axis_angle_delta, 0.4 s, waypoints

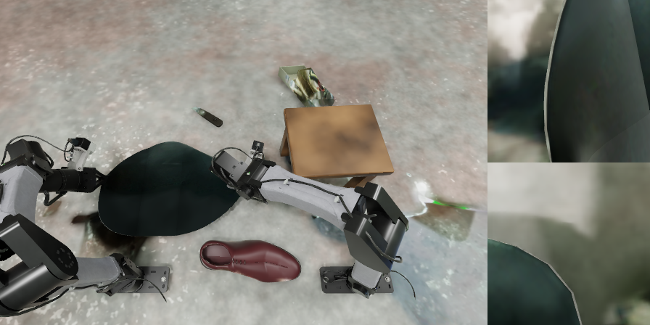R 287 -9 93, 47 -1 -88, -25 -96 -12, 16. L 275 431 117, 39 -27 -88, -15 -96 23, 10. Camera -6 2 815, 43 0 -90, 0 -100 0

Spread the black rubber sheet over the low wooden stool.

right position: 0.1 -1.7 9.7; rotation: -0.01 -0.99 -0.16 1.8; gripper: 0.0
left position: 1.2 -0.7 8.3; rotation: 0.64 -0.75 -0.15 6.9; gripper: 0.0
